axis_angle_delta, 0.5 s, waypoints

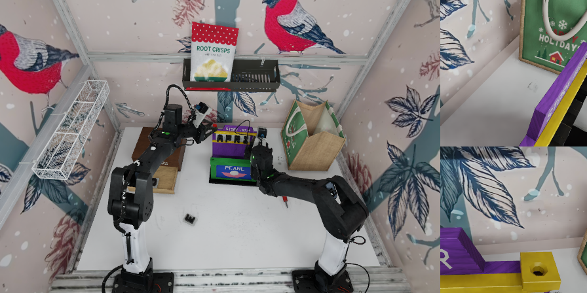R 485 -113 207, 98 -12 -14, -12 -99 -1, 25. L 515 73 254, 47 -82 -32, -86 -50 1, 33. Camera -128 72 919, 63 -3 -78, -2 -100 2

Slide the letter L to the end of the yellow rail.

right position: -0.2 -0.7 -1.2; rotation: -0.46 0.43 -0.78 2.3; gripper: 2.5
left position: -0.2 0.0 -0.3; rotation: -0.12 0.86 -0.49 0.4; gripper: 3.2
